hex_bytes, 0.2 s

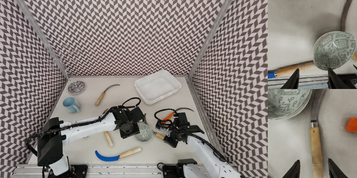R 190 742 215, -28 94 18, 54 0 84, 46. L -14 696 229, 22 97 5, 94 -22 25, 51. Camera 798, -1 78 63, 100 1 0

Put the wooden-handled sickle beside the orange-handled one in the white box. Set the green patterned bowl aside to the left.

7F97F68078167F68078497FF807820800800800791
